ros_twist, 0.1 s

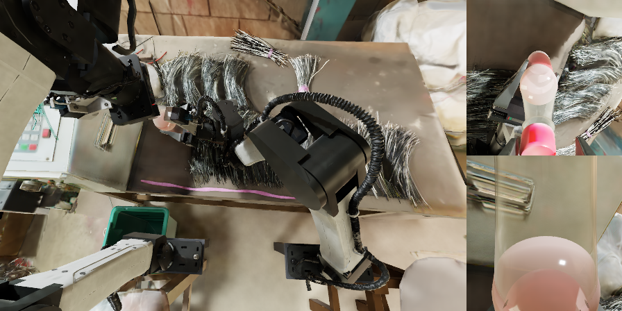R 330 218 111, 17 99 0, 94 -16 29, 50. L 295 207 236, 36 6 -93, 89 30 36, 46. Camera 60 16 552, 37 4 -93, 4 -100 -3

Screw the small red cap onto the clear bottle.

right_twist: {linear: {x: 0.000, y: 0.000, z: 0.000}, angular: {x: 0.00, y: 0.00, z: 0.00}}
right_gripper: {position: 0.036}
left_twist: {linear: {x: 0.006, y: 0.001, z: 0.002}, angular: {x: 0.03, y: 0.00, z: 0.02}}
left_gripper: {position: 0.046}
